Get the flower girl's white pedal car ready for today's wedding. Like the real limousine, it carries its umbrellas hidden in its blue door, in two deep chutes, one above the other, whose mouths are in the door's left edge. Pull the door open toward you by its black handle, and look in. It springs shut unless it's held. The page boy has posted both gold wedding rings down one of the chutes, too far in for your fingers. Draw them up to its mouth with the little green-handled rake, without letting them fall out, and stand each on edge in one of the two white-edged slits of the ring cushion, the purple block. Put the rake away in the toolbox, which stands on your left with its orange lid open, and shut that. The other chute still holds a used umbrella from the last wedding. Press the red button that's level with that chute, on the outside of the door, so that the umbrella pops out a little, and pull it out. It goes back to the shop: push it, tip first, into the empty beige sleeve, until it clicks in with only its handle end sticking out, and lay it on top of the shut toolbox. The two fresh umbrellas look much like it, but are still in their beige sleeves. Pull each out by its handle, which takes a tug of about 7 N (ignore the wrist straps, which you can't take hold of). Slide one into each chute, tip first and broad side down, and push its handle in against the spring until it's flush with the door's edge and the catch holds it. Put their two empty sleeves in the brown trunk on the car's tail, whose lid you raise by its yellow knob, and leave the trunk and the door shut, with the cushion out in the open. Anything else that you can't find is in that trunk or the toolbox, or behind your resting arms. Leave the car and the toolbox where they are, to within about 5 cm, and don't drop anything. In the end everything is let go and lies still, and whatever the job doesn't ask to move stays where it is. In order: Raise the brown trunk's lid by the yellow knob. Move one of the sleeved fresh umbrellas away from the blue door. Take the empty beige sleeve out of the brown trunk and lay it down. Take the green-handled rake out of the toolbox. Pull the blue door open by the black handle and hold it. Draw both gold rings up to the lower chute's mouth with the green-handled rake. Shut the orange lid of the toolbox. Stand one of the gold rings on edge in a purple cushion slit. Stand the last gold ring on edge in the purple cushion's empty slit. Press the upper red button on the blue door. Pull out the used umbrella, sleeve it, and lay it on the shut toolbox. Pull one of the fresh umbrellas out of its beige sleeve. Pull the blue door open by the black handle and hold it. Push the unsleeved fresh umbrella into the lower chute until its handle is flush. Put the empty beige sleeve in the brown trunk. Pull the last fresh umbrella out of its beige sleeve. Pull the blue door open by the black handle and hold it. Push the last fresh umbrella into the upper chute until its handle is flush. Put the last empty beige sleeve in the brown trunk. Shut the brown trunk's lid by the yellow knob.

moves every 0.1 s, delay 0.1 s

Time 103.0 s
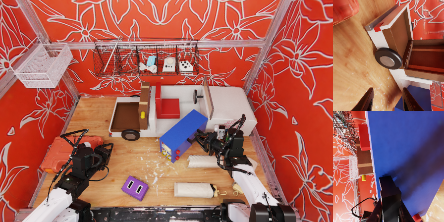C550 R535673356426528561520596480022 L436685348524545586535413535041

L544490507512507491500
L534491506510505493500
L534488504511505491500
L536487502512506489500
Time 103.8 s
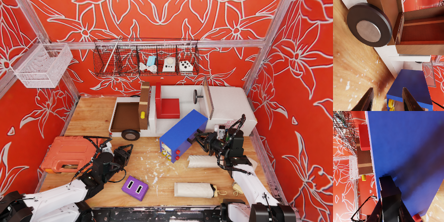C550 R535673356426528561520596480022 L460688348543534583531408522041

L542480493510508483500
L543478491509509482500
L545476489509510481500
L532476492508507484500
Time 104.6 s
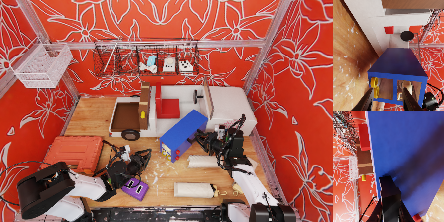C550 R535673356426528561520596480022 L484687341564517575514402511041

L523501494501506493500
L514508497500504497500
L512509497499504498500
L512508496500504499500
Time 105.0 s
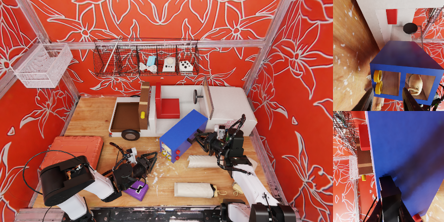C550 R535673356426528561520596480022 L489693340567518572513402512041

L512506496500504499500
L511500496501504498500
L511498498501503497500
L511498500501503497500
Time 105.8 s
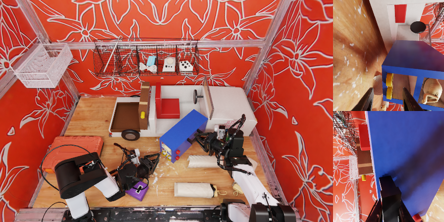C550 R535673356426528561520596480022 L492698341567521572515402514041

L507497501501502498500
L506496500501502498500
L505496500501502498500
L505496499501502498500
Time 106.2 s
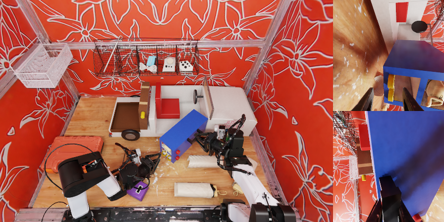C550 R535673356426528561520596480022 L493698342567521571515402514041

L505496499501502498500
L505496499501502498500
L505496499501502498500
L505496499501502498500
L505497499
L504498499
L502499499
L502499499
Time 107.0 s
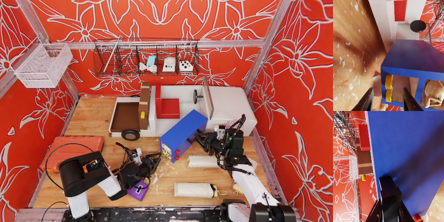C550 R535673356426528561520596480022 L493698342568519571514402513041

L501499499
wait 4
L504500503
L511500509
L514501513500499500500
L510502510
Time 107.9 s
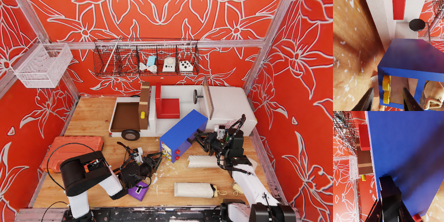C550 R535673356426528561520596480022 L496696343569517571512401512041

L502507504498499503500
L497509501498499504500
L497509501498499504500
L497508501498499503500
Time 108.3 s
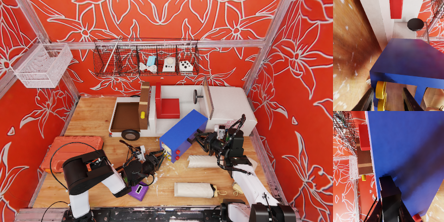C550 R535673356426528561520596480022 L498696345569516571512401511041

L497507501498499503500
L497507501498499503500
L497507501498499503500
L498506501
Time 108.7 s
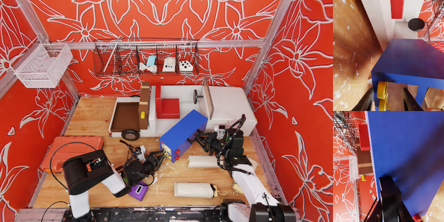C550 R535673356426528561520596480022 L498696345569517571512401512041

L498505501
L498505501
L498505501
L498504501
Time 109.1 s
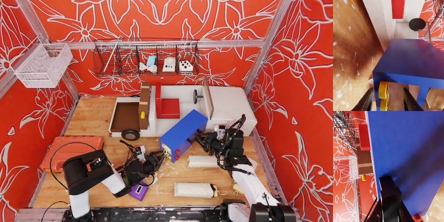C550 R535673356426528561520596480022 L498697345568518571513402512041

L498504501
L498504501
L498504501
L498504501
L498503501
L499501501
hold
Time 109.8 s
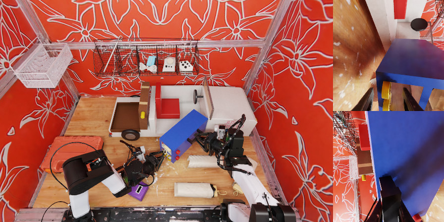C550 R535673356426528561520596480022 L498698345568519571514402513041

hold
hold
hold
L499498501
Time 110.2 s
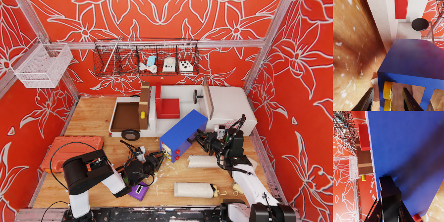C550 R535673356426528561520596480022 L498698345568520571515402514041

L499498501
L499498501
L500497500
L500497500501500499460
L500497500501500499460
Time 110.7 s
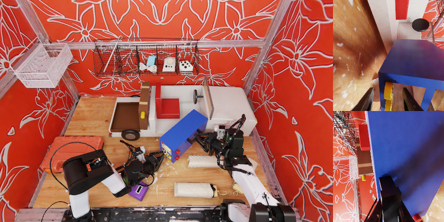C550 R535673356426528561520596480022 L497698345568520571515402514030

L500497500501500499483
L499499500500500500492
L499499500500500500492
L499499500500500500492
hold
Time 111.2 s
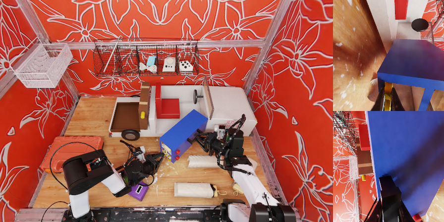C550 R535673356426528561520596480022 L497698345568520571515402514009

hold
L491498493499499502492
L483497486498499504492
L476499478498500509492
L473504475498500513492
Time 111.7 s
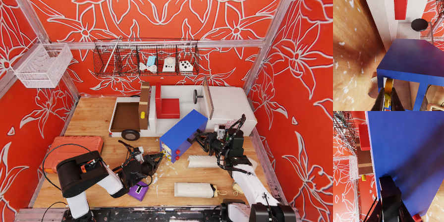C550 R535673356426528561520596480022 L495696343568521571516402514009

L483510479499503520492
L493515484499507526492
L496517488499508530492
L496517488498510532492
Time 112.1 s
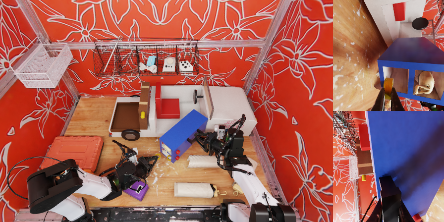C550 R535673356426528561520596480022 L489694338565532569532406514009

L494515486498511532492
L492516484498512532492
L490517484497512532492
L488516483497512532492
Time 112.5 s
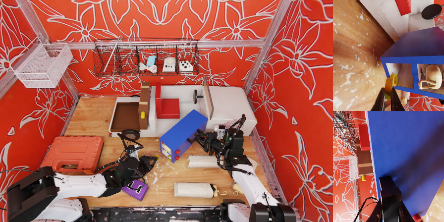C550 R535673356426528561520596480022 L488693336562546564552415511009

L487513482497513531492
L486511481497514530492
L485510480496515529492
L483509479496516529492
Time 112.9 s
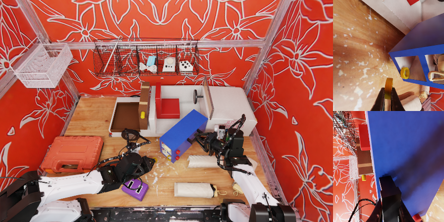C550 R535673356426528561520596480022 L485694333554562557572431506009

L482508478495516528492
L480507478495516528492
L478507477494517528492
L477507476494517527492
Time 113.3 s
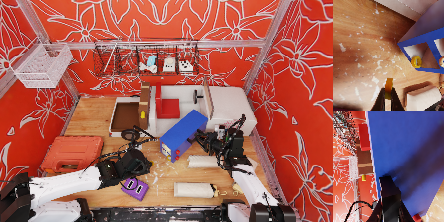C550 R535673356426528561520596480022 L481694329544576548587450498009

L475507475493518527492
L474507475492518527492
L473507474491519527492
L472508473490519527492
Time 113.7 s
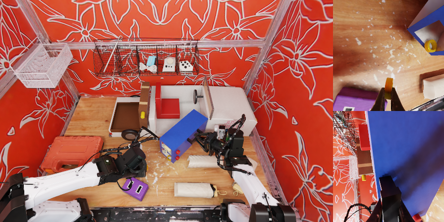C550 R535673356426528561520596480022 L475693324531587537595472486009

L469508472489519527492
L467507471488519527492
L468504471488519525492
L470502473488518523492
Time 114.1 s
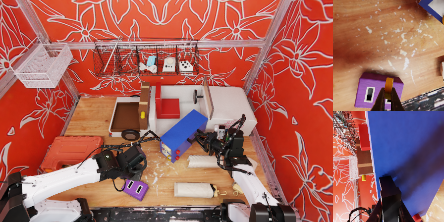C550 R535673356426528561520596480022 L469693319519594527596488474009

L475503477490515519492
L483504483492512515492
L490506488493510512492
L493509490494508510492
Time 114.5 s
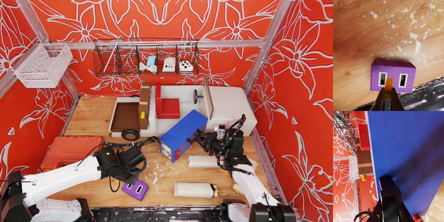C550 R535673356426528561520596480022 L463693314508598518593499463009

L493511491494506509492
L493512491495504509492
L492512491495503509492
L491513491495503509492
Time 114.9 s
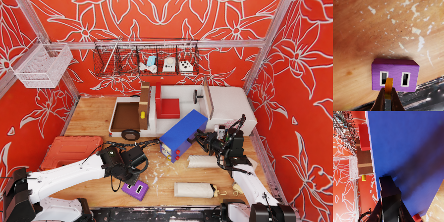C550 R535673356426528561520596480022 L463695314504599515592502460009

L491513491495503509492
L490513491495503509492
L490512491495503508492
L490510491496502507492
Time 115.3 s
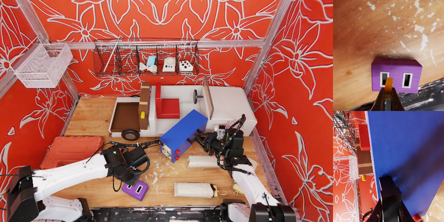C550 R535673356426528561520596480022 L463697313502599513591504459009

L491509491496502507492
L491509491496502507492
L491509491496502506492
L491508491496502506492
L491508491496502506492
L491508491496502506492
L491508491496502506492
L491508492496502506492
L491508492496502506492
L491508492496502506492
L491508491496502506492
L491508492497502506492
L492507493497501506492
L493506493497501505492
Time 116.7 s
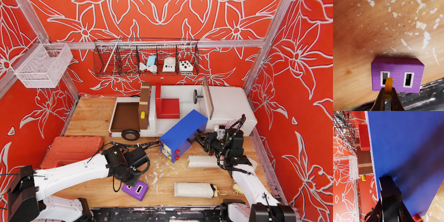C550 R535673356426528561520596480022 L462697313500599512591505459009

L493506494497501505492
L493505494498501505492
L494505494498501505492
L494505494498501505492
L494505494498501505492
L493505494498501505492
L493505494498501505492
L494504496498501504492
L494504496498501504492
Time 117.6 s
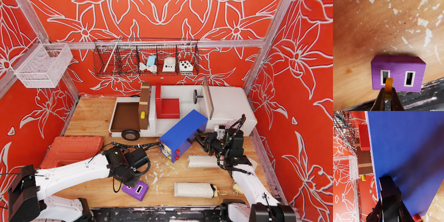C550 R535673356426528561520596480022 L462698312499599511591506458009

L495504497498501503492
L495504497499501503492
L495503497499501503492
L495503497499501503492
L496503497499501503492
L496503497499501503492
L496503497499501503492
L496503497499501503492
L496503497499501503492
L496503497
L496502498
L497501499
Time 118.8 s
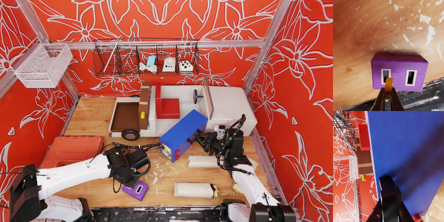C550 R535673356426528561520596480022 L461699311497599510590507457009

L498500500
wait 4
L498503501503499507492
L498506501505499514492
L498505501505498512492
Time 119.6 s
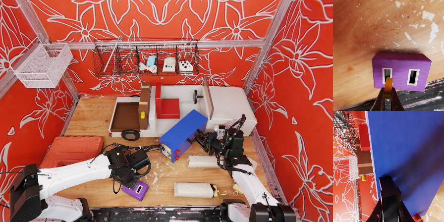C550 R535673356426528561520596480022 L460700310493599510589511456009

L500498504505497506492
L500493507505496500492
L502492506504496499492
L503492505503497498492
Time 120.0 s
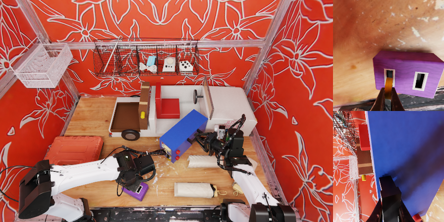C550 R535673356426528561520596480022 L459702310483598512587520456009

L503492504503497498492
L504493504503498498492
L504493504503498498492
L504493504502498498492
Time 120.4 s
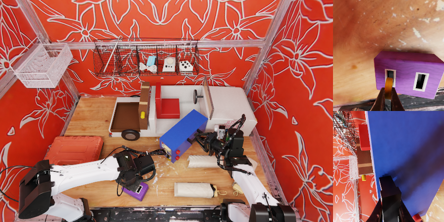C550 R535673356426528561520596480022 L459702310483598512588521456009

L504493504502498498492
L504493504502498498492
L504493504502498498492
L504493504502498498492
L503493504502498498492
L503494503502498498492
L501496502
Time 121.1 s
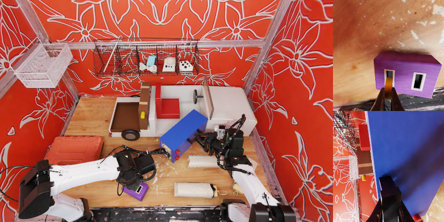C550 R535673356426528561520596480022 L460701310484598513588520457009

L500497501
L500497502
L500497502
L500497502
L500497502
L500497501
L501497501
L501497501
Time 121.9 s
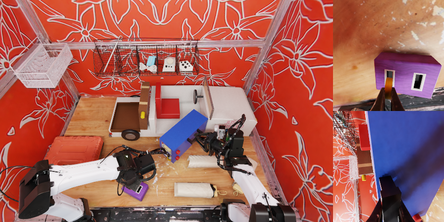C550 R535673356426528561520596480022 L460701311484598513588520457009

L501497501
L501498501
L499500501500499500492
L497504499499500502492
L496506499498500503492
L497506498498500503492
L497506498498500503492
L497505498499500503492
L497505499
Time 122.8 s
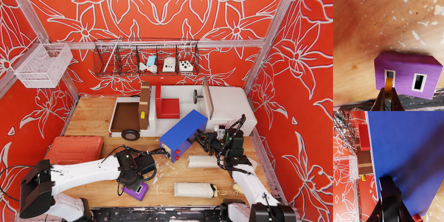C550 R535673356426528561520596480022 L460701311483598513588521458009

L497504499
L497505499
L497504499
L497504499
L497504499
L497504499
L497504499
L498504499
L498503499
L498502499
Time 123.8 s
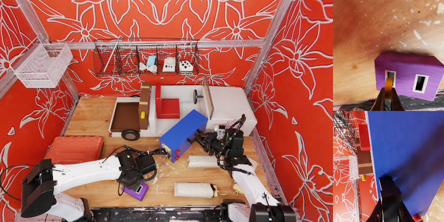C550 R535673356426528561520596480022 L459702311481597513588522458009

L498502499
L498502499
L498502499
L498502499
L498502499
L498501499
L498501499
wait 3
L498504499499500501492
L498506499498500502492
L498507499498500503492
L499508499497501504492
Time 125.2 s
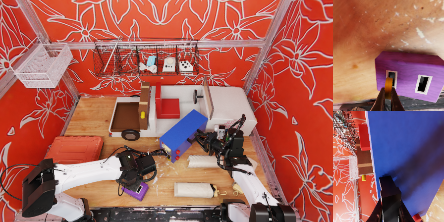C550 R535673356426528561520596480022 L458703310479597511587524458009

L500509499498501503492
L500511499498501503492
L499511499498501503492
L499511499498500502492
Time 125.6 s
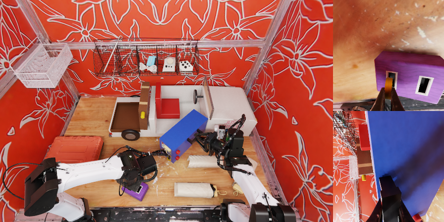C550 R535673356426528561520596480022 L458703310478597511587524457009

L499511499498500502492
L499511499
L499511499
L499511499
L500511499
L499511499
L499511499
L499511499
L499511499498501502492
L499511499498501502492
L499511499
L500507499
L500498500500500501492
L500494500
L500494500
L500495500
L502495502
L504495502
L504495502
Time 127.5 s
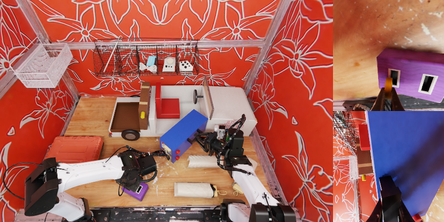C550 R535673356426528561520596480022 L457703310476597510587526457009

L505495502
L505495503
L505495503
L505495503
L505496503
L505496503
L505496502
L504497502
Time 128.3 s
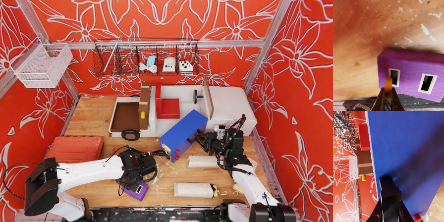C550 R535673356426528561520596480022 L457703310476597510587526458009

L504497502
L504497502
L504497502
L504497502
L503497502
L503497502
L503498501
L502499501
L502499501
L502499501
L502499501
L502499501
L502499501
L502499501
L502499501
L501499501
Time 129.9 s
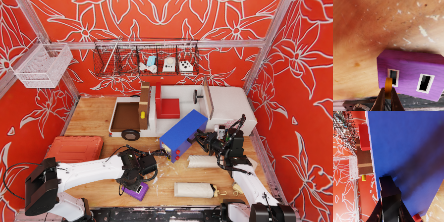C550 R535673356426528561520596480022 L458702310477597511587525458009

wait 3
L502500500
L504501500
L505502500500501501493
L503502500
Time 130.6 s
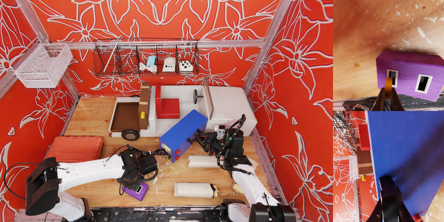C550 R535673356426528561520596480022 L459702310477597511587525458009

L502501499
hold
hold
hold
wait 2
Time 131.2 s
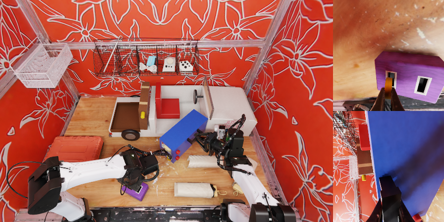C550 R535673356426528561520596480022 L459703310476597511587526457009

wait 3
L500502500499500501493
L500504500
L499506499498500503493
L498507499498500503493
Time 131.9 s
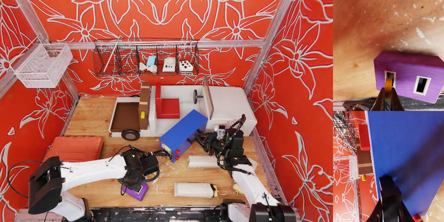C550 R535673356426528561520596480022 L459703310476596511586527457009

L499508499498500503493
L498509499
L498508499
L498506499
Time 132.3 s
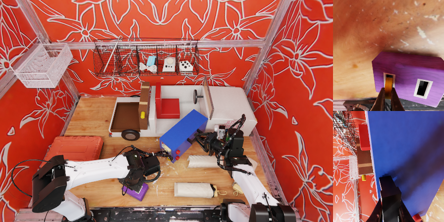C550 R535673356426528561520596480022 L459704310474596510586528457009

L498505499
L498505499
L498505499
L498505499
L498505499
L498504499
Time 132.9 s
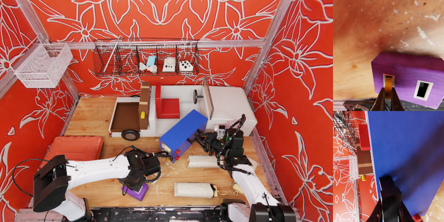C550 R535673356426528561520596480022 L459705310473596509586528457009

L498503499
L498503499
L498503499
L498503499
L498503499
L498503499
L498503499
L498503499
L498503499
L498503499
L498503499499501501515
L498503498499501501515
L499503498499501501512
hold
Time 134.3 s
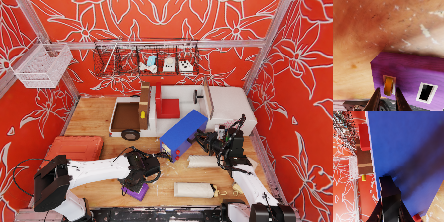C550 R535673356426528561520596480022 L458706310472596509585529456022

L503497501
L502497501
L502497501
L503497501
L503482500500500498500
L502467499499500498500
L502465499
L513467503501497490518
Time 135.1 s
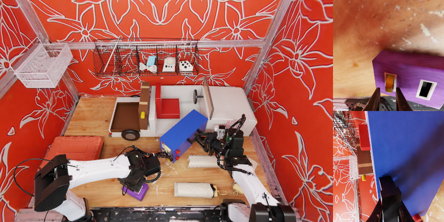C550 R535673356426528561520596480022 L459702310472596509585529457022

L521475506501494483518
L529481511502490477510
L535484516504488473500
L539486519505487470500
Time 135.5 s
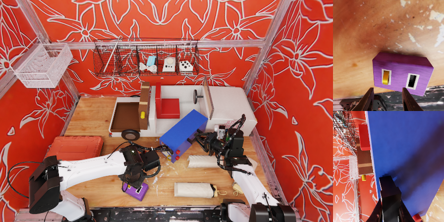C550 R535673356426528561520596480022 L463699312483598509590519461040

L540487519505486469500
L539487519505486469500
L539486519505486469500
L540483519506487469500
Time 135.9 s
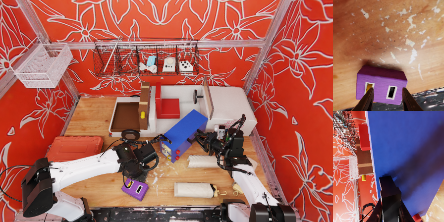C550 R535673356426528561520596480022 L472698317505599512597498474040

L540480520506487468500
L539478520507487467500
L538477521507487467500
L537475520507487467500
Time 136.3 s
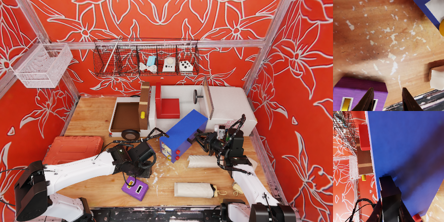C550 R535673356426528561520596480022 L479697321526595519596476487040

L536472521508487466500
L534470520508487466500
L533467520508487465500
L532465519509487465500
